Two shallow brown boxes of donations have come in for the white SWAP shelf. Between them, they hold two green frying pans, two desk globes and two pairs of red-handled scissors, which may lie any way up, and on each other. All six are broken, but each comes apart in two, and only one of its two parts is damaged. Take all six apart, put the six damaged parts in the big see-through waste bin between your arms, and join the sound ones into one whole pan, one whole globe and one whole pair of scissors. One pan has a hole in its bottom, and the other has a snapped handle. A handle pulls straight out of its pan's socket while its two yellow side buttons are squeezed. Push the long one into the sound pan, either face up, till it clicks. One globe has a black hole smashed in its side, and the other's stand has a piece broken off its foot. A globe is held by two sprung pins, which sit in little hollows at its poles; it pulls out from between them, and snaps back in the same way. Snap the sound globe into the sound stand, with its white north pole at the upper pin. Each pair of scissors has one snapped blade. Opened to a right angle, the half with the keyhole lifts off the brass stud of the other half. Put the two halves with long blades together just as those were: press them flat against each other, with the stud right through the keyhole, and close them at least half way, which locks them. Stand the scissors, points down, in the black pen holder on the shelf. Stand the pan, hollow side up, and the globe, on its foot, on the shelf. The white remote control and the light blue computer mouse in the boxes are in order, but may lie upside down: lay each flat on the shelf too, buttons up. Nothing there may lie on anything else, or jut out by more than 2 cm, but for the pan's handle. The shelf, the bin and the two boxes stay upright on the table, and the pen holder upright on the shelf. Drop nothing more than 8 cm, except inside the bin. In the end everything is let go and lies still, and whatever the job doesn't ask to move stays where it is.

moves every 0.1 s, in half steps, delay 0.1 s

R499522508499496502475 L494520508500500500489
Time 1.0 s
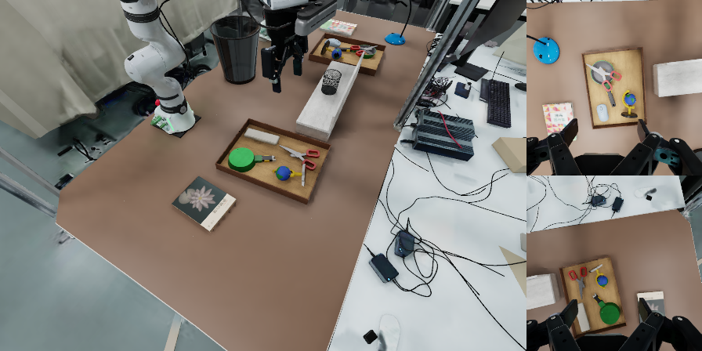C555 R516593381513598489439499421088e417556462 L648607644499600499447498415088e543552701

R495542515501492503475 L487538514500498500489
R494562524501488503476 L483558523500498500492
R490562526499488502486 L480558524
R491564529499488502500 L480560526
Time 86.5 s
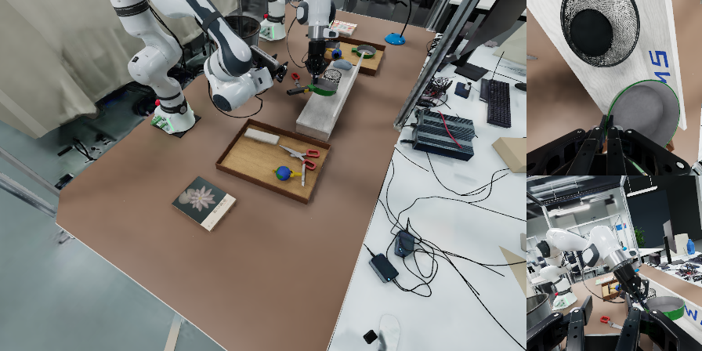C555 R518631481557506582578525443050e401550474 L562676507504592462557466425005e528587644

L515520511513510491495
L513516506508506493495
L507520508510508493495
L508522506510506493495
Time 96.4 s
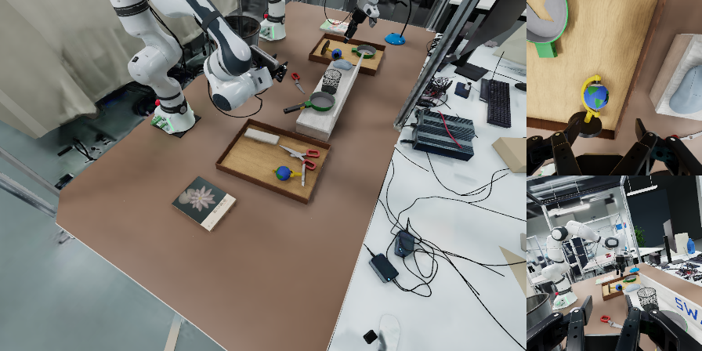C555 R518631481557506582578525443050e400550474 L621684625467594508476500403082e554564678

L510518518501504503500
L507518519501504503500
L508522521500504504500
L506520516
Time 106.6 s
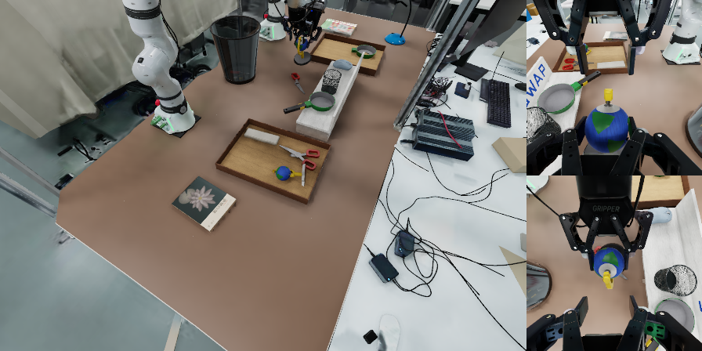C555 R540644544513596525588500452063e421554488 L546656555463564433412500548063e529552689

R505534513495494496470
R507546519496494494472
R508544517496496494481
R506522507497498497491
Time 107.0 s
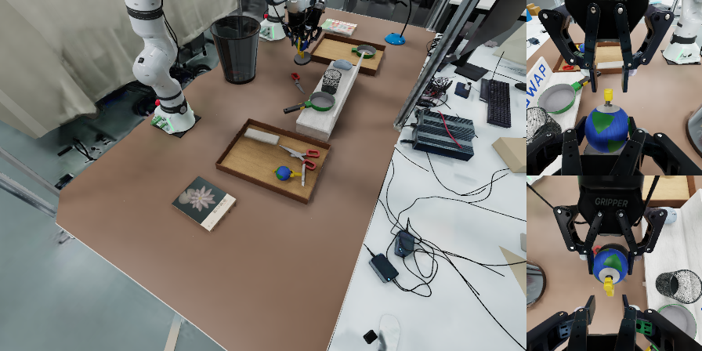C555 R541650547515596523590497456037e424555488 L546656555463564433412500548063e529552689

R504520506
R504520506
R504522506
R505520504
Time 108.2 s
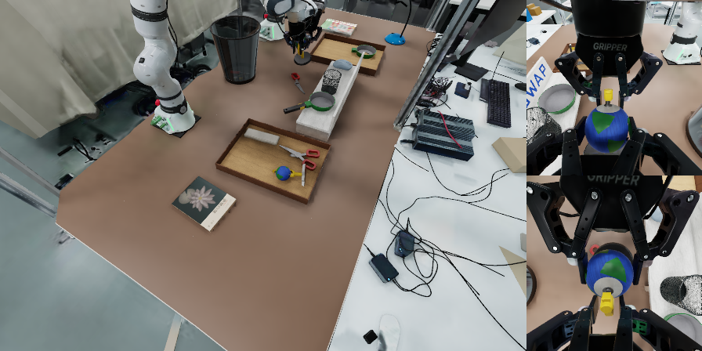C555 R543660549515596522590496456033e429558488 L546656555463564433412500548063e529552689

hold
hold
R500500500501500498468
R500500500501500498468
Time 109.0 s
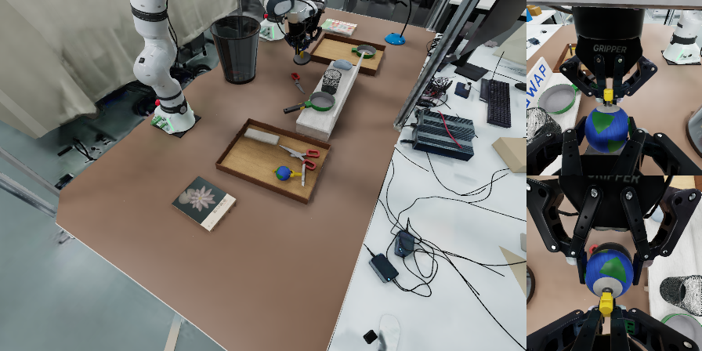C555 R543661549516596522590495457009e429558488 L546656555463564433412500548063e529552689

R499500502500500500491
R499500502500500500491
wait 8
L504494506
L506490511
L510484518
R498504495 L510480522
R497506492 L513476524
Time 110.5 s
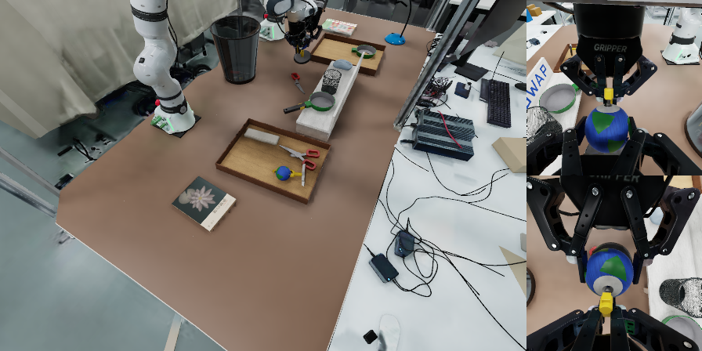C555 R543660550516596523590495457009e429558488 L547655557463564433412500548063e529552691

R497508492 L515472529
R506498501 L508480526
R503496503 L504486520
L502492510
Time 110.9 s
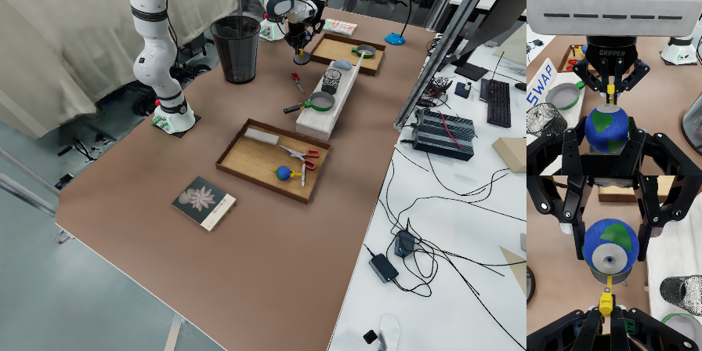C555 R543660549516596522590495457009e429558488 L550651561463564432412500548063e527550696

L499494506
L497498503
L497498503
hold
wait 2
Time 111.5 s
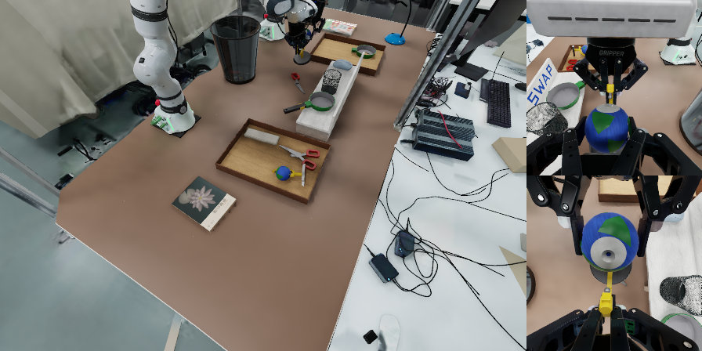C555 R543660549516596522590495457009e429558488 L550650562463564433412500548063e526550697

hold
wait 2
R485508489499506502491
R471516478499512506491
R457528489498524510491
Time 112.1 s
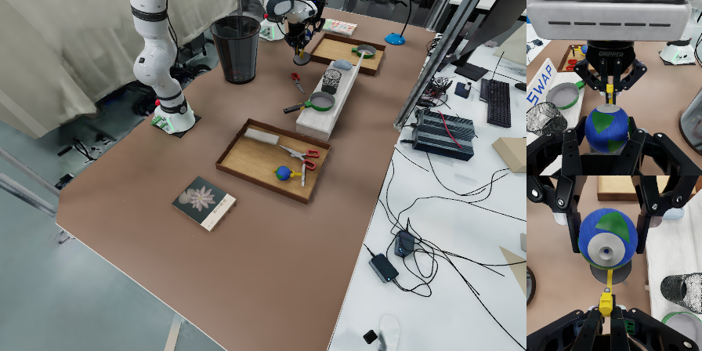C555 R541662548515597521589497454009e429558488 L550650562463564433412500548063e526550697

R456532511497532512491
R456538524494536513491
R459540519492536512491
R461538513492534512491
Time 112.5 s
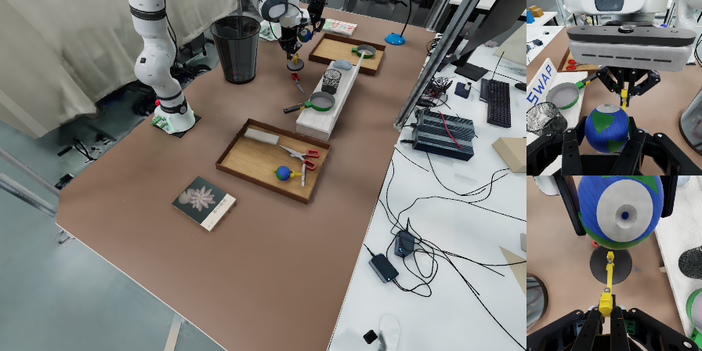C555 R532669550510598516576503435009e427557490 L550650562463564433412500548063e526550697

R459538517493534510491
R457538518491536509491
R458540516491536509491
R459540519491536509491
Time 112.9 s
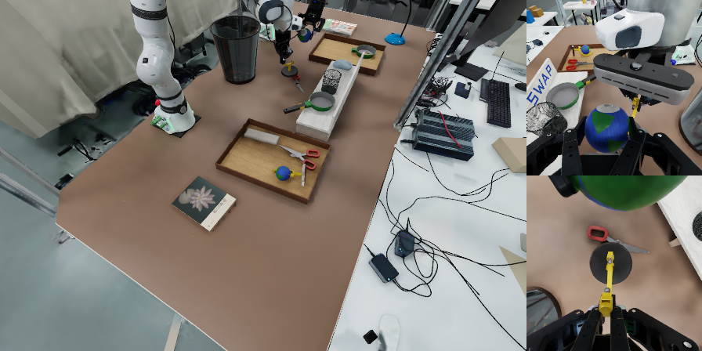C555 R523677554505599509556505417009e428558493 L550650562463564433412500548063e526550697

R461540518491536509491
R463542514490532507491
R467542514491528505491
R482528505495516502491
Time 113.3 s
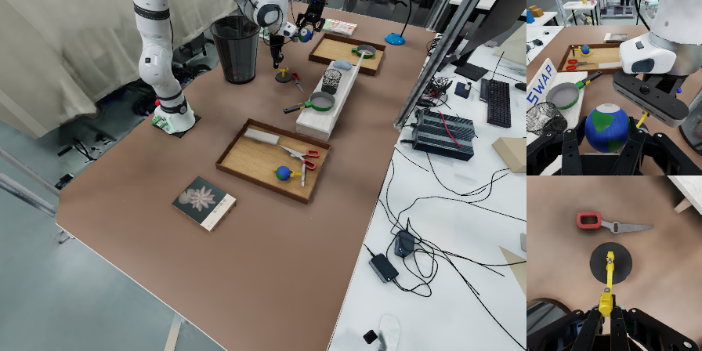C555 R516684557500600503536503407009e430559496 L550650562463564433412500548063e526550697

R489526504497510501491
R493526501497510501491
R489528504497508501491
R496524505
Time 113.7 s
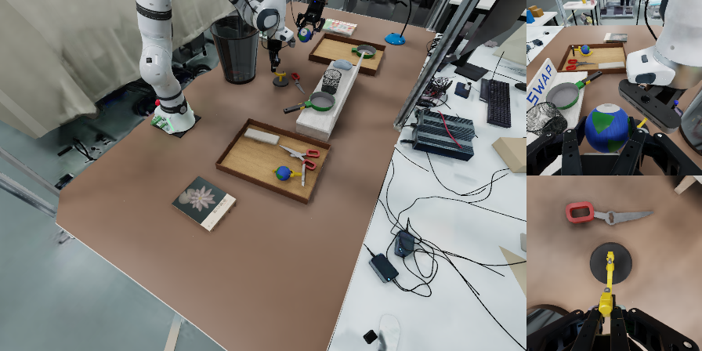C555 R512691558498600500525500403009e432561497 L550650562463564433412500548063e526550697

R500516500
R498516499500502500491
R497516501
R498514499
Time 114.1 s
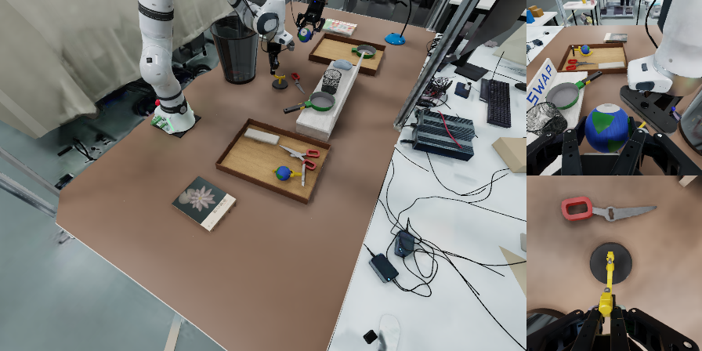C555 R512695559497600499524500403009e434563498 L550650562463564433412500548063e526550697

R500514500
R498516499
R500512500
R500504500
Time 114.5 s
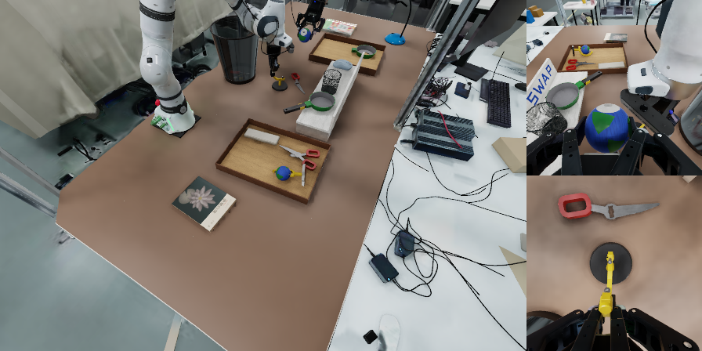C555 R512697559497600499524500403009e436564499 L550650562463564433412500548063e526550697

hold
hold
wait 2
R500500500500502500540
R498500499500502500540
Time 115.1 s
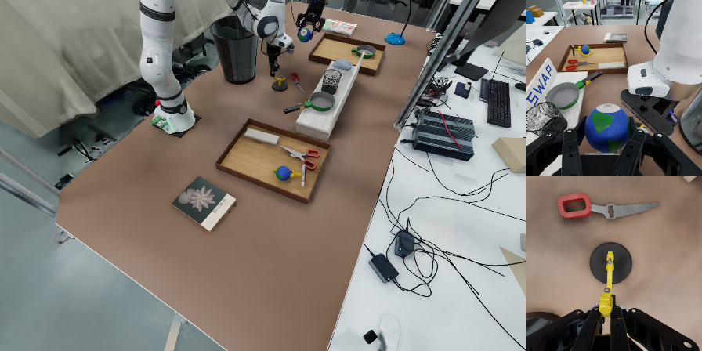C555 R512698559497600499524500403009e436564499 L550650562463564433412500548063e526550697

R498500499500500500540
R498500499500500500540
R500500500500500500540
R500500500500500500534
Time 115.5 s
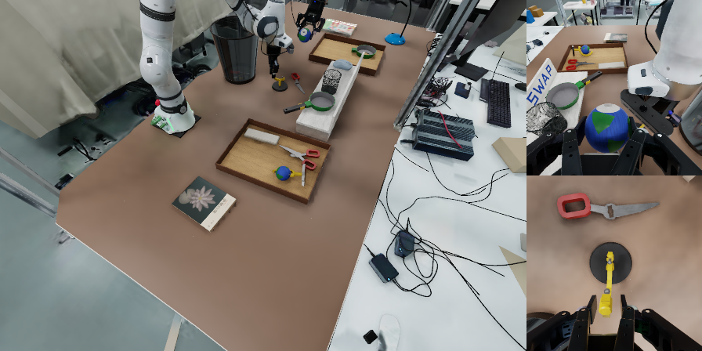C555 R512698559498600499523500403042e436564499 L550650562463564433412500548063e526550697

R500500500500500500525
R500500500500500500516
R500500500500500500508
hold
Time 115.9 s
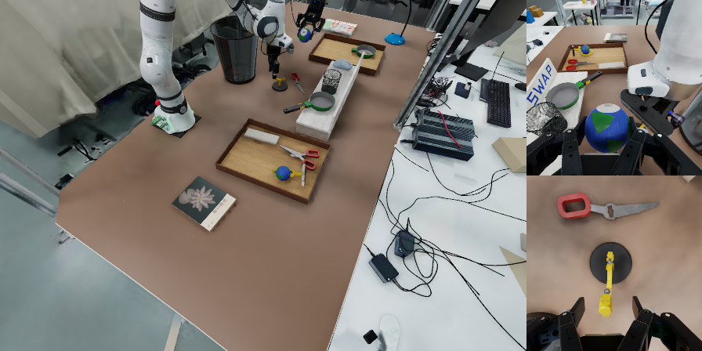C555 R512698559498600499523500403072e436564499 L550650562463564433412500548063e526550697

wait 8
R499478497 L502484514501502498490
R498456495 L505468528501502494490
R487446475500504500500 L484454535502510486490
R478454457499508502500 L461454528505516478490
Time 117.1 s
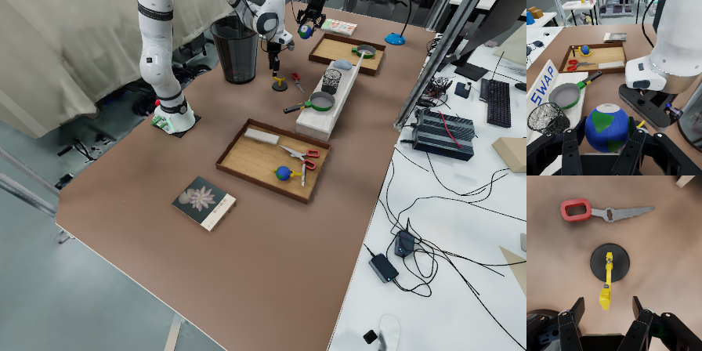C555 R512692558498600499522500403072e433561498 L550645566464566434413503550063e523549701

R471484443500510500500 L446458517510520474490
R469498442502510501500 L448460514509520471490
R467508441503508499500 L444468516508522473490
R471508438502508501500 L442474517508524473490
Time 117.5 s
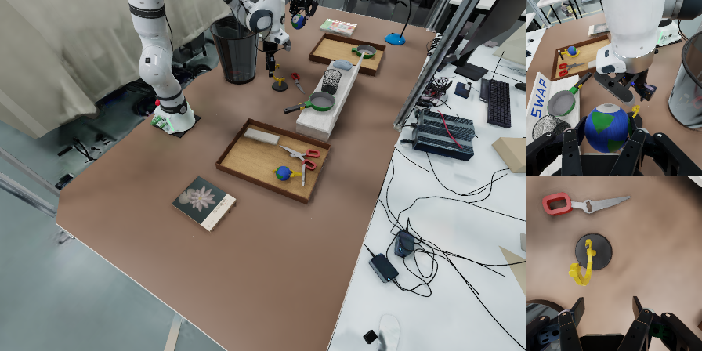C555 R506688547498600499515499401072e423556494 L539636570468575442424516563063e516549710

R471506438500510500500 L440482517510524474490
R472506441500510500500 L438486516510524474490
R473506439501510498500 L434492514511524476490
R473506439501510498500 L433496516510524478490
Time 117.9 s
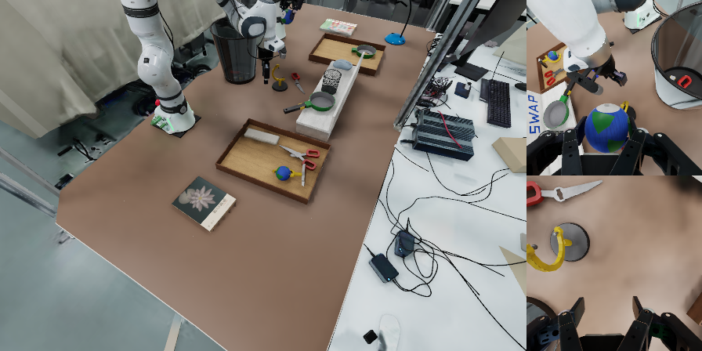C555 R500690534498600499508499400072e416553492 L526633573474584452441525577063e511549716

R478506437503510499500 L435500517510526478490
R480506438503510499500 L436500515510526478490
R485506436500510500500 L436500515512526479490
R485506436500510500500 L434498514511526481490
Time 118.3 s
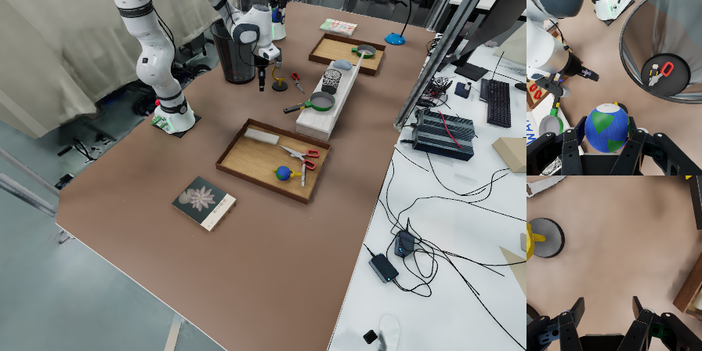C555 R496691520498600500500500400072e410551490 L512633577480591463462527588063e508550718

R491506437500510500500 L434500514512526483490
R493506433501510498500 L434500514512528483490
R497506433501510498500 L433500512515528482490
R497506433501510498500 L433500512514528484490
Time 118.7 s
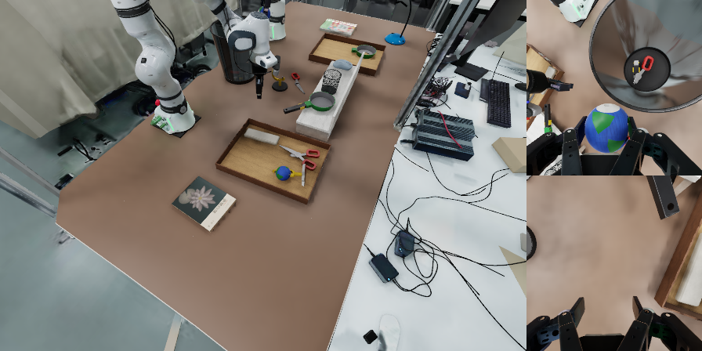C555 R494692507499600499492499400072e406550488 L498633581487596475485523596063e507550717

R502506433502510501500 L433502512516530485490
R506506434502510501500 L435506512515530487490
R509504436500510500500 L436514511515530487490
R511506437500510500500 L439524510517530488490
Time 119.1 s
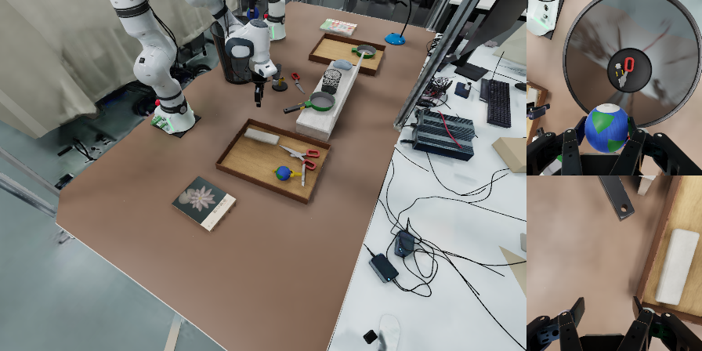C555 R494693492499600500484500401072e406550485 L484634585493599487508514599063e508550711

R512508435500508500500 L446540508516530490490
R515508432500508500500 L452546505515526491490
R515508432500510500500 L468556503511518496490
R514508436500510500500 L478558501506512496490
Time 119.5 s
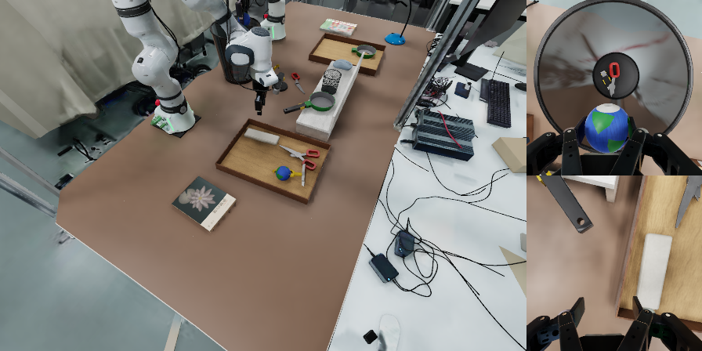C555 R496694479499600500477500403072e408550483 L473642587500600498528502596063e511550701

R513508433500510500500 L493554497
R513506433500510500500 L495552498
R514506436500508500500 L499542497
R512506444500506500500 L499536497
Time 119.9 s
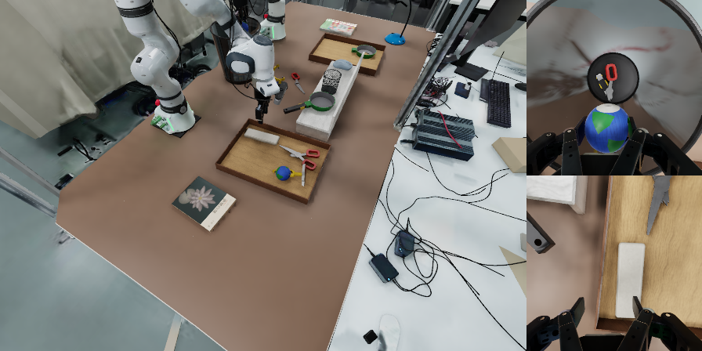C555 R499695465499600500470500405072e412551479 L472653588501600500532500595063e513551695

R509506467 L497520497
R508506473500504500500 L496516498
R508506473501506498500 L498516499
R507508470 L496518498
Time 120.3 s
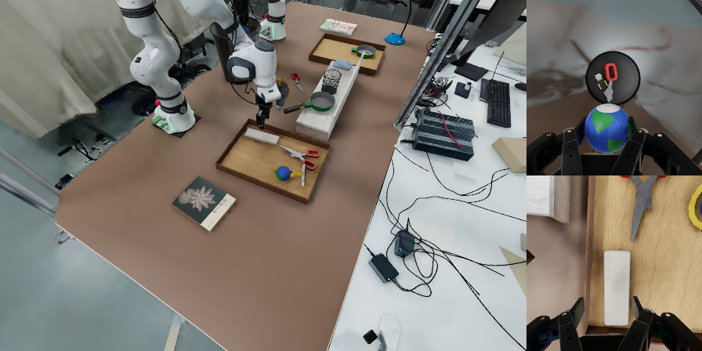C555 R500696457500600500466500406072e414552477 L472657588501600500532500595063e514551693

R505514480 L497510497
R505516494 L497502497
R506516492500502500500
R504512491
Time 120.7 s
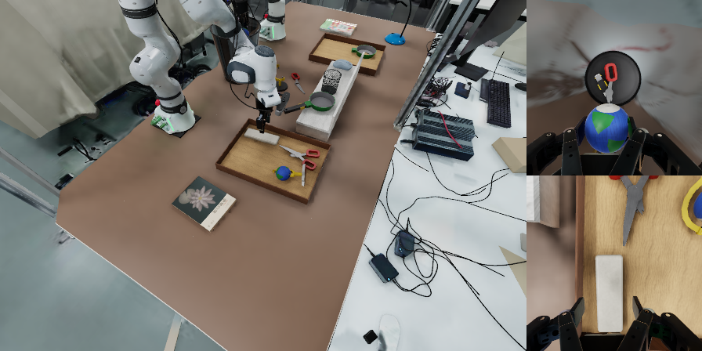C555 R500699454500600500465500406072e416553476 L472659588501600500532500595063e514551693

R503512493
R502514496
R503518497
R503514497
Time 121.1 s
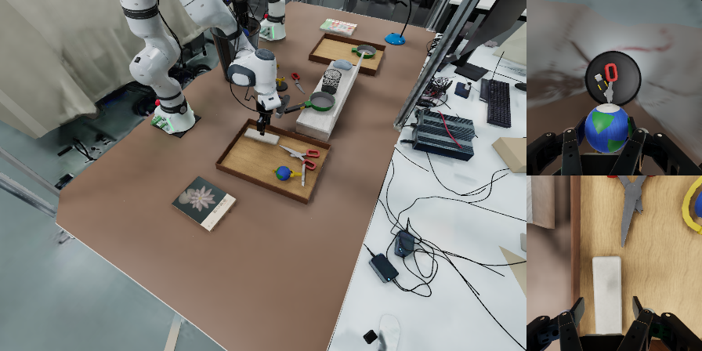C555 R501701453500600500464500407072e418554475 L472659587501600500532500595063e514551692

R503506497
hold
hold
hold
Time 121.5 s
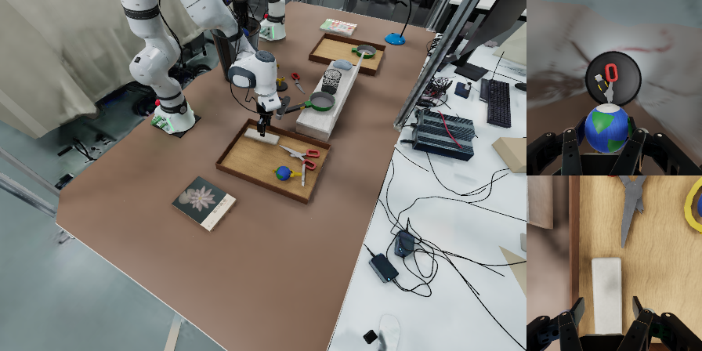C555 R501702453500600500464500407072e420554474 L472659587501600500532500595063e514551692

hold
R503518503 L500500500502500501524
R505536509 L500500500500500500524
R507546510 L500500500500500500524
R506538507 L502500501500500500517
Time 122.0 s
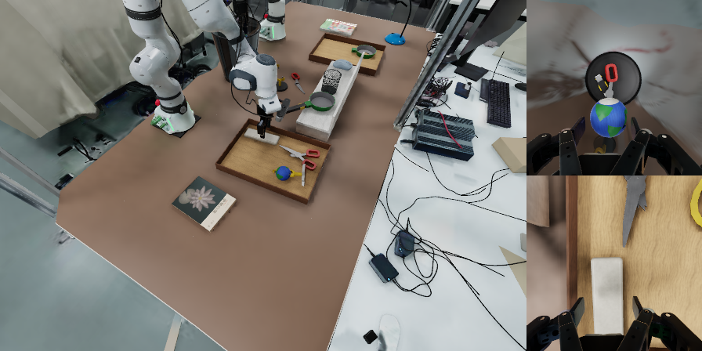C555 R501707453500600500464500407072e423556473 L471659587501600500532500595075e514552692

R504520502 L502500501500500500508
R502516501
R502516501
R502518501
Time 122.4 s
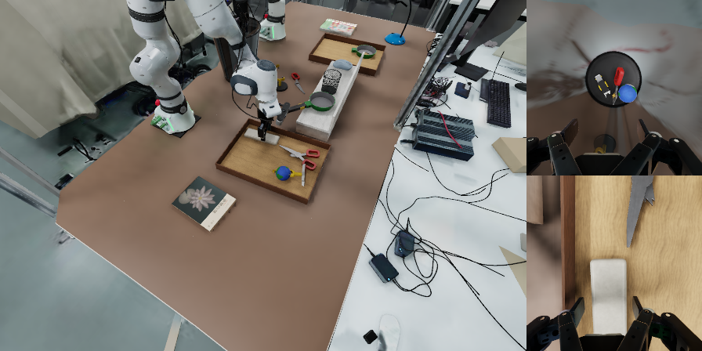C555 R501711454500600500464500407072e427558472 L472659587501600500532500595087e514552692

R502514501
R502512501
R502514501
R503516499
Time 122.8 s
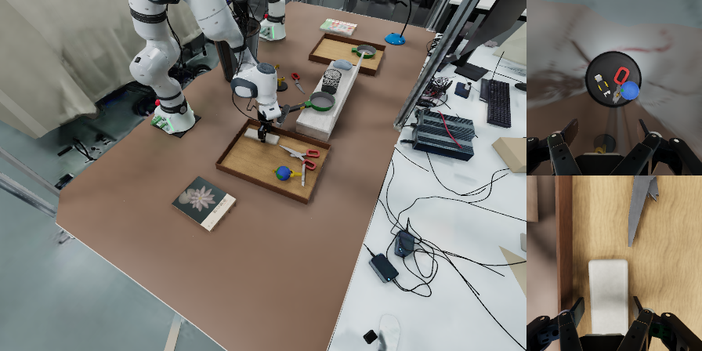C555 R501714454500600500464500407072e430559471 L472659587501600500532500595087e514551692

R503510499
hold
hold
hold
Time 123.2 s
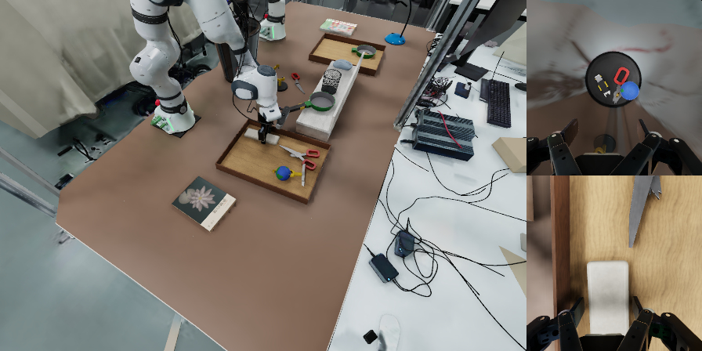C555 R502716454500600500464500407072e431560471 L472659587501600500532500595087e514551692

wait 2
R498500499500502500460
R498500499500502500460
R499500502500500500460
R499500502500500500460
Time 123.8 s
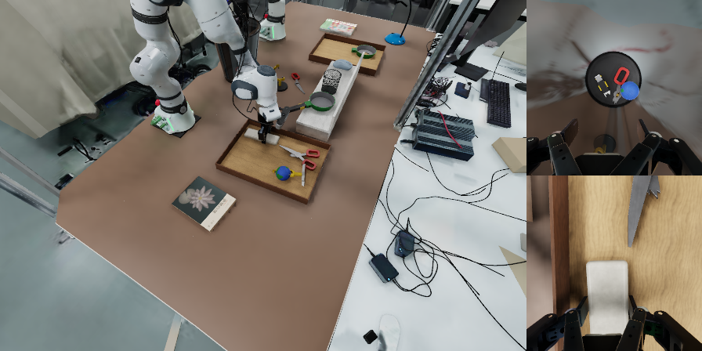C555 R502716454500600500463500407058e431560471 L472659587501600500532500595087e514551692

R500500500500500500460
R499500497500500500460
R500500500500500500460
hold
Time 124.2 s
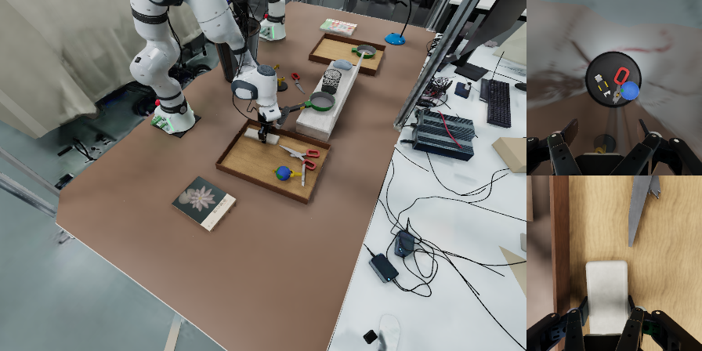C555 R502716454500600500464500407056e430560471 L472659587501600500532500595087e514551693

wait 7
R502478501 L500478500
R503454503503498499490 L500454500
R507430519509492495490 L512430497494490504500
R510424531516488494490 L525424494487482509500
R515440544520484489490 L540444490481476513500
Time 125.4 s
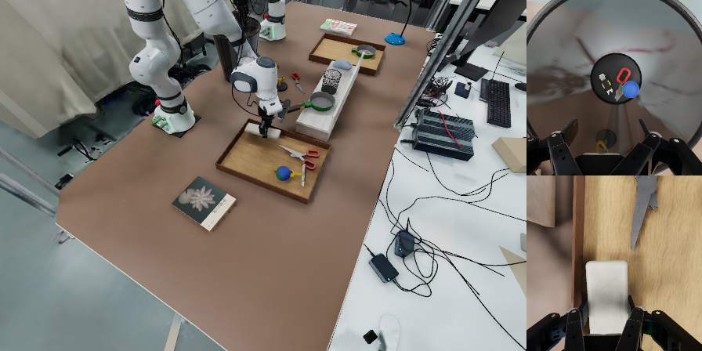C555 R503706456502600503467504406056e424556473 L473649586498600497527504596087e512550698

R520450548523482488490 L540462490480474515500
R523460552523482484490 L540480485479474517500
R522458554523480484490 L542482484479474517500
R524456555523480482490 L546490486480474520500
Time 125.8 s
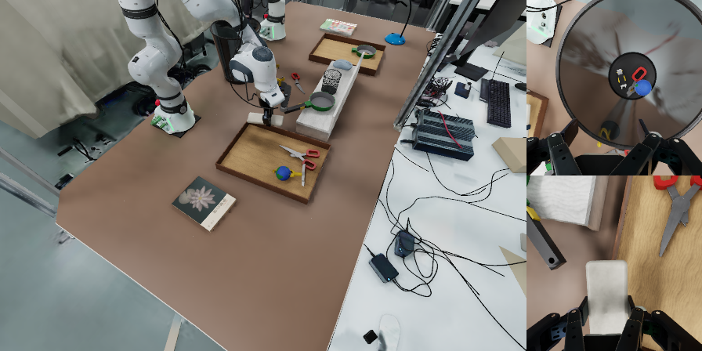C555 R507696466510598518481520404056e416553476 L481640583489597480507520598087e508550711

R524456555523480482490 L544494485480474520500
R527458552522482479490 L548500482482476520500
R526458554521482479490 L547502484482476520500
R525458555521482479490 L547502484483476523500
